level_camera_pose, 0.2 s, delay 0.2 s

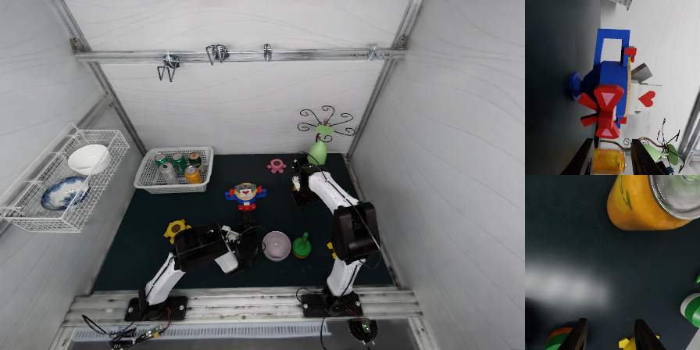R 180 768 500, 11 97 20, 94 -17 31, 41. L -64 808 456, -9 3 100, -2 -100 3, 33. Camera 882, 0 76 65, 100 0 0
R545692375511597520594483531041 L484702364491503600498400503033

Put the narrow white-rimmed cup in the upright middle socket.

R565685373534592520586478454042 L484703364491504600500400504034
